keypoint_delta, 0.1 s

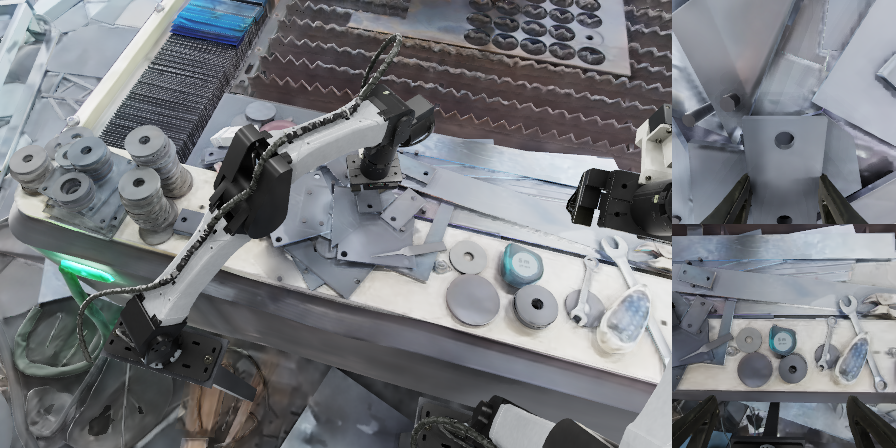R 352 449 256, 11 89 44, 97 0 -26, 93. L 68 717 464, -7 99 8, 99 6 12, 49. Camera 753, 0 88 47, 100 0 0

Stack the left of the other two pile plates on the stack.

L423456484492498481531502522
